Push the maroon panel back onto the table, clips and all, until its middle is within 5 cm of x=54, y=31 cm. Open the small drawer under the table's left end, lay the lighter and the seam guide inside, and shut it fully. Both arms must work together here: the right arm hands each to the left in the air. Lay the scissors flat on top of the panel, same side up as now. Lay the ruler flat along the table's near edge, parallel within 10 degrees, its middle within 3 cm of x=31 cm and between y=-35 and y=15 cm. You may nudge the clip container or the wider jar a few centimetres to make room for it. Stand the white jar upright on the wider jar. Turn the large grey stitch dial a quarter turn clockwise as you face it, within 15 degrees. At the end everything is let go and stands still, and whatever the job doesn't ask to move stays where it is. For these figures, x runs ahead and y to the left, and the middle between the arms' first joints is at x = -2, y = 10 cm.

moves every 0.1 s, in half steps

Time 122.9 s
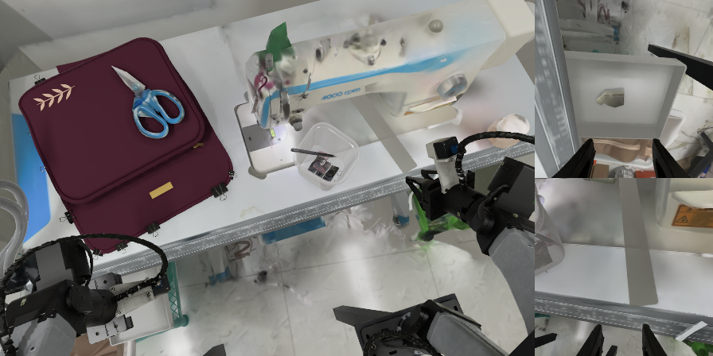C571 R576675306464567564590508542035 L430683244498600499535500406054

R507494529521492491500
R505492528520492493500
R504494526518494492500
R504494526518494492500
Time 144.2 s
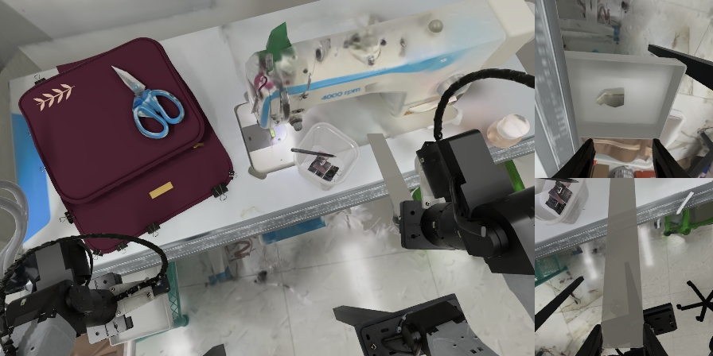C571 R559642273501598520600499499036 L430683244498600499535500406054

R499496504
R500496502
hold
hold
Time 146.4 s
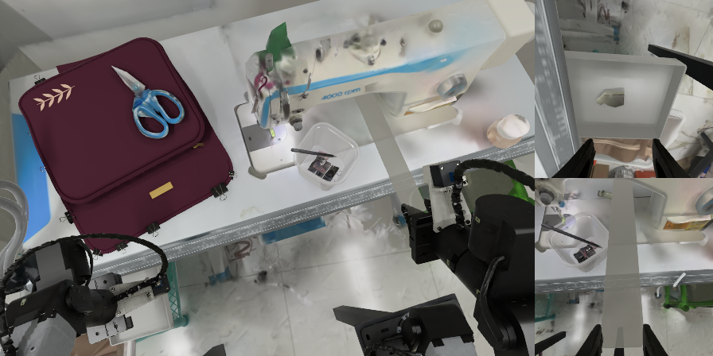C571 R561644283486572568597498523036 L430683244498600499535500406054

R468460560519490507490
R461464579507490504490
R455468596500492502490
R460470593492496500490
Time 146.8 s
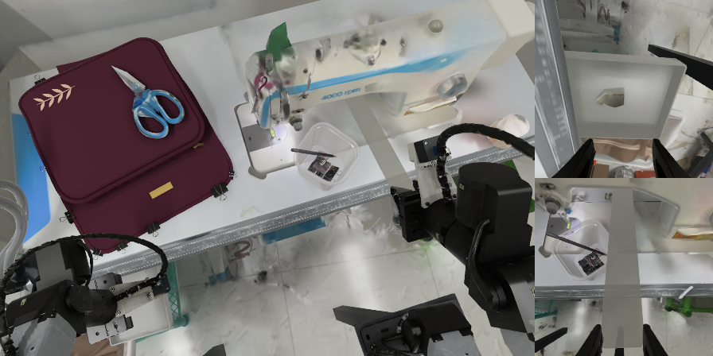C571 R557644290483574565596498528036 L430683244498600499535500406054

R467476582492500498490
R472484569492504498490
R474488562494504499490
R475490560494506499490
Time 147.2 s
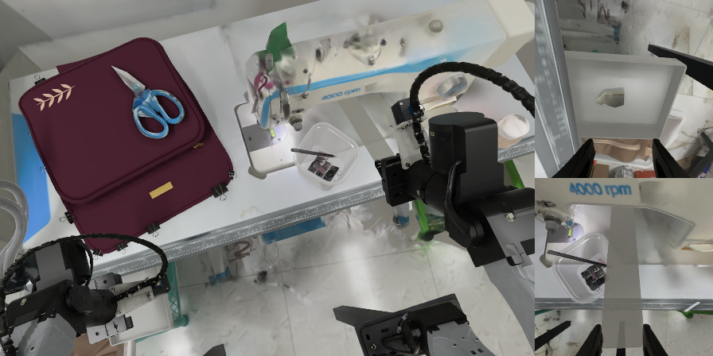C571 R551643303483580557595499530036 L430683244498600499535500406054

R485490544
R485490542498504500490
R487490536498504500490
R483490541498504500490
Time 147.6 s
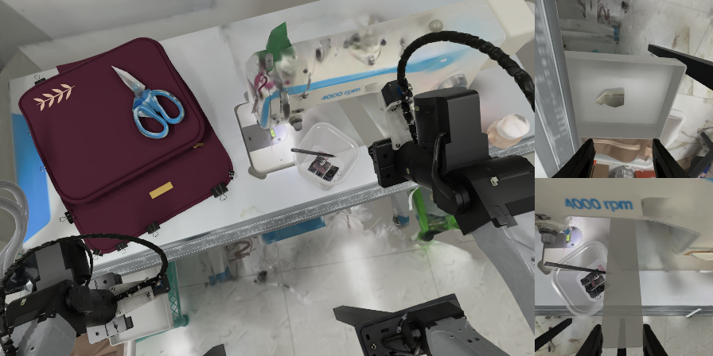C571 R549643308484583554596499530036 L430683244498600499535500406054

R486490531
R487490526500504500490
R488488524
R487488528
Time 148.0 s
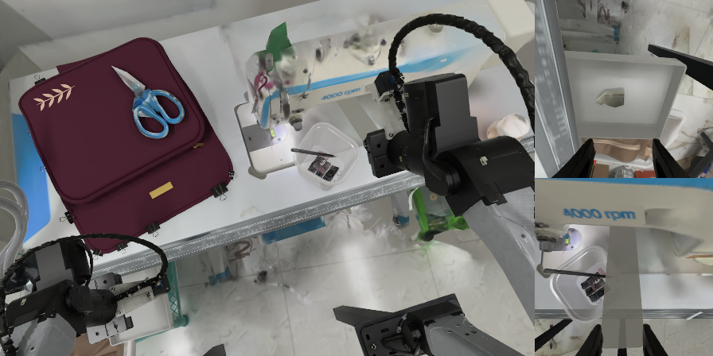C571 R548643311485585551596499529036 L430683244498600499535500406054

R487488528502502500490
R487488528
R486488530502502500490
R487488526
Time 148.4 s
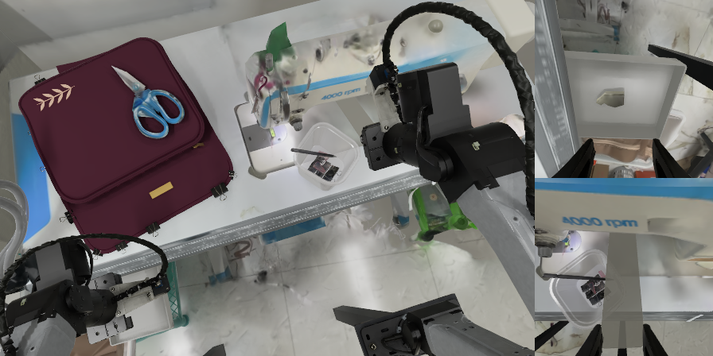C571 R547643313486586549596499529036 L430683244498600499535500406054

R491486520
R492486516506504501490
R492486515506504501490
R492486515506504501490
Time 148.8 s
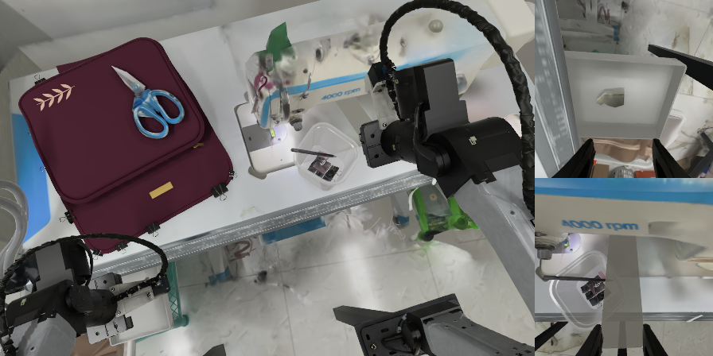C571 R546643314486586549596499529036 L430683244498600499535500406054

R494486515505502503490
R495488513505502503490
R495488513507502504490
R497488514508502502490
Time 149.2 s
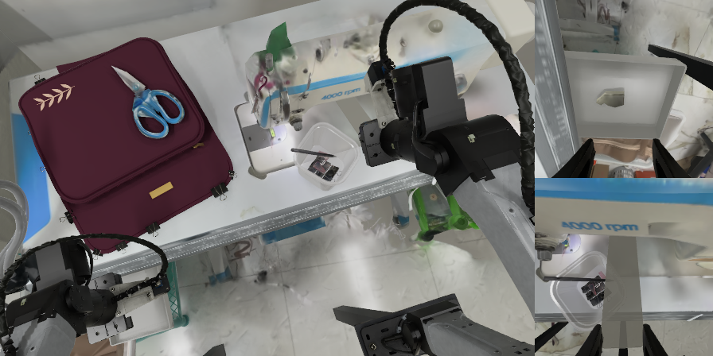C571 R546643314487586548596499528036 L430683244498600499535500406054

R497488512508500502490
R497488512508500502490
R497488512508500502490
R497488512508500502490
R497490512506500501490
R497490512506500501490
R496490509506500501490
R498490510506500501490
R498490510506500501490
R496490509
R496490509
R498492508
